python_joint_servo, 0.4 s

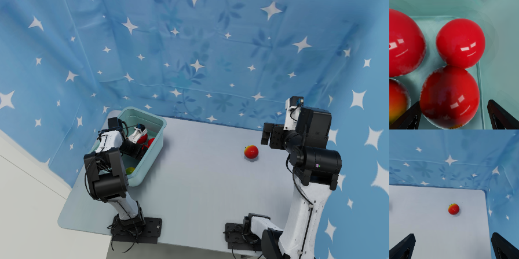R joints -6 66 112 -85 -2 -3, 231 -250 418, 76 -4 -64, -4 -100 1, 94. L joints 19 94 58 -45 24 41, 314 269 58, 27 -33 -90, -43 -88 19, 83. Camera -170 13 971, 57 1 -82, 6 -100 3
right.servo_j([-0.099, 1.160, 1.952, -1.490, -0.033, -0.050])
right.gripper.move(0.094)
left.servo_j([0.339, 1.645, 1.015, -0.784, 0.417, 0.717])
left.gripper.move(0.083)

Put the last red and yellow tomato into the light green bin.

right.gripper.move(0.095)
left.servo_j([0.303, 1.558, 1.408, -1.257, 0.419, 0.696])
